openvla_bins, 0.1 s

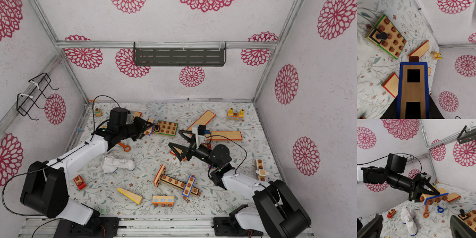R -6 80 737, -87 -47 17, 41 -46 79, 92. L -140 38 868, 63 -9 78, 50 -71 -49, 31. Camera 890, -1 -63 -77

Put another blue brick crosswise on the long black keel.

128 128 128 128 128 128 255 134 130 120 126 136 129 0
